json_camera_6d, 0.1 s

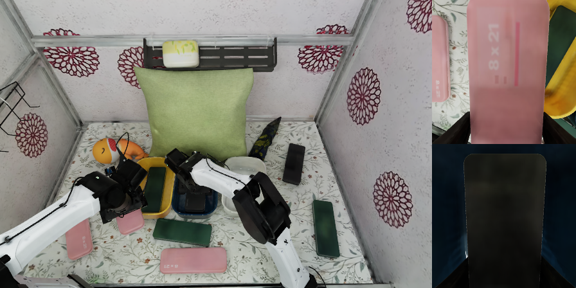R -72 163 925, 2 36 93, 100 0 -2, 70. L -287 201 798, -17 37 91, 89 -34 30, 76. Camera 878, 0 -64 -77
{"right": {"position": [-0.072, 0.163, 0.925], "rotation": [0.013, -0.931, 0.365, 1.000, 0.004, -0.024], "gripper": 0.070}, "left": {"position": [-0.287, 0.201, 0.798], "rotation": [-0.417, -0.867, 0.272, 0.893, -0.336, 0.301], "gripper": 0.076}}

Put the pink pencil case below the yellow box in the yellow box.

{"right": {"position": [-0.075, 0.182, 0.952], "rotation": [0.018, -0.935, 0.354, 1.000, 0.014, -0.014], "gripper": 0.029}, "left": {"position": [-0.267, 0.179, 0.821], "rotation": [-0.283, -0.900, 0.331, 0.954, -0.230, 0.190], "gripper": 0.035}}
